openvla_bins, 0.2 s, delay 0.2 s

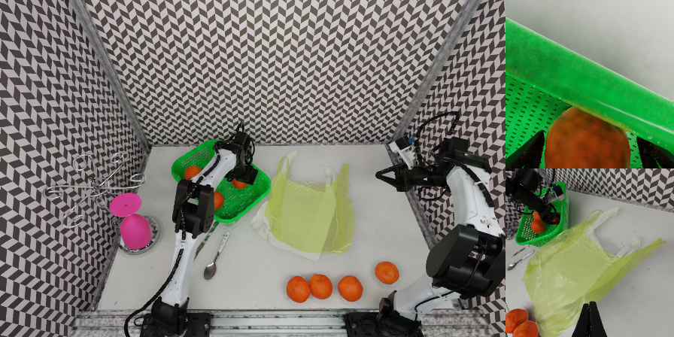R 391 21 802, -66 0 75, 73 -26 64, 0. L -46 40 1062, 10 39 91, 94 26 -22, 88. Camera 903, -1 -63 -78

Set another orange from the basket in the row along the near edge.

128 128 128 128 128 128 0 128 128 128 128 128 128 237
